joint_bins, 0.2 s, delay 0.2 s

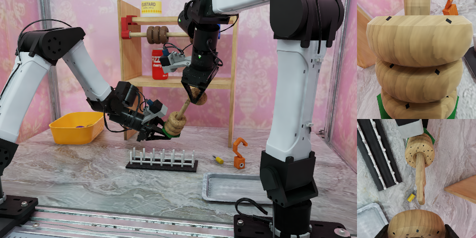R joints 37 87 83 -60 8 -41, 304 -108 219, 43 14 -89, 88 -27 39, 55. L joints -22 124 69 18 50 65, 412 -4 65, 18 -90 -40, -85 6 -52, 20. Camera -508 -185 358, 96 15 -25, 16 -99 0

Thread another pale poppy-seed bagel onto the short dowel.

128 128 128 128 128 128 117 128 128 128 128 128 128 21
